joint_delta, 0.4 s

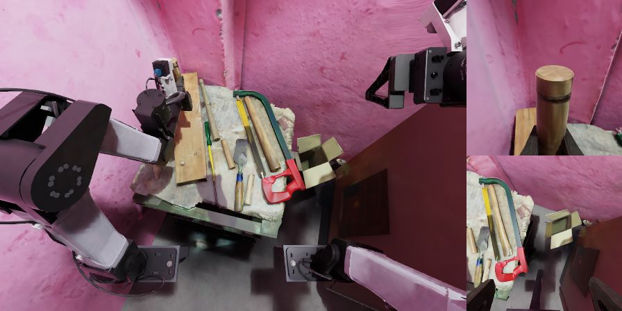R joints -12 77 99 -84 -7 -12, 275 -279 315, 47 3 -88, 3 -100 -2, 92. L joints -12 113 39 70 -8 -2, 483 157 139, 100 -7 -6, -7 -100 1, 21. Camera 54 0 561, 40 -1 -91, 0 -100 1

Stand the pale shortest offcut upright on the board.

L517536488564547530479
